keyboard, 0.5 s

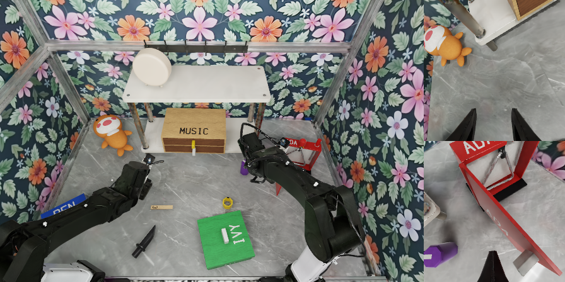R 225 746 500, 46 75 47, 70 2 -71, 0. L -263 767 472, -13 63 76, 85 47 -24, 42. Camera 883, 1 76 65, 100 -1 0

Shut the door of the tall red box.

R> f1 L> a87 r9 s69 k9 e10 j18
